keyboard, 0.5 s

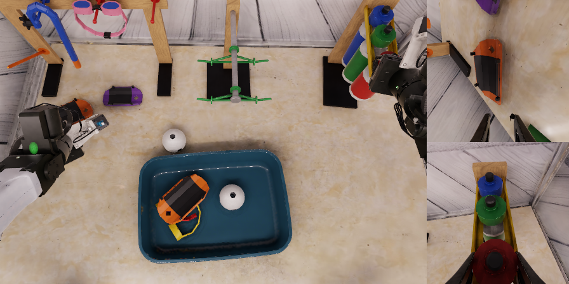R 369 507 357, 15 54 83, 98 4 -20, 46. L -379 680 268, -31 75 59, 37 66 -65, 29. Camera 754, 0 94 34, 100 0 0

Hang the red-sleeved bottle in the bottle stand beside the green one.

R> f2 w9 x14
